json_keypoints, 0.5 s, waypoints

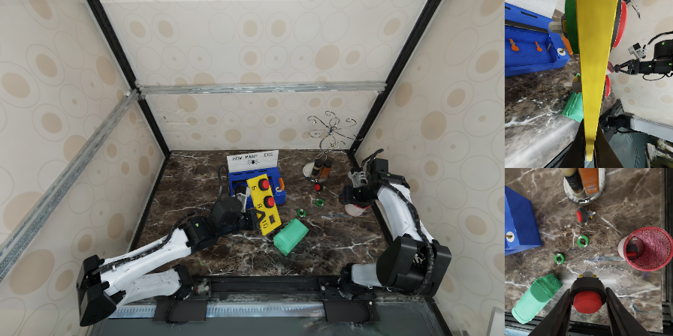R 292 -340 180, 36 15 -92, -8 -98 -19, 44. L 192 14 242, 47 -73 -50, -31 -67 68, 8. Camera -135 40 883, 65 1 -76, 0 -100 -1
{"right": {"points": [249.4, -357.6, 290.3, 294.7, -308.2, 185.7, 289.7, -371.2, 173.6]}, "left": {"points": [135.4, 100.9, 301.9, 187.3, 4.3, 251.3, 196.0, 22.8, 232.4]}}

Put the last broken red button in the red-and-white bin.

{"right": {"points": [303.5, -425.3, 267.9, 342.8, -408.1, 153.0, 325.8, -455.9, 151.2]}, "left": {"points": [135.4, 100.9, 301.8, 188.5, 6.9, 248.5, 194.8, 20.2, 235.0]}}
